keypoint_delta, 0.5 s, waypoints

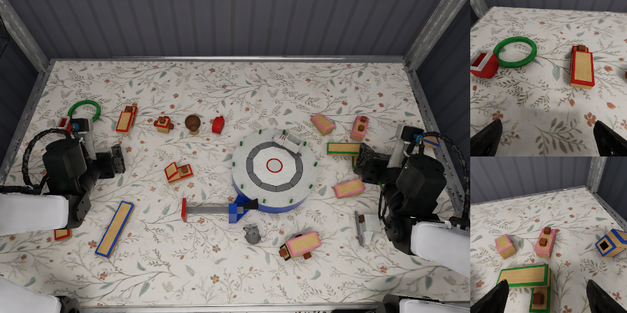R 347 617 365, 10 38 92, 99 9 -14, 79. L -326 665 390, -10 52 85, 99 3 10, 93. Camera 709, 1 87 49, 100 -2 0

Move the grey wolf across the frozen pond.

R451462505481533470446534498 L510424512488511486538501510
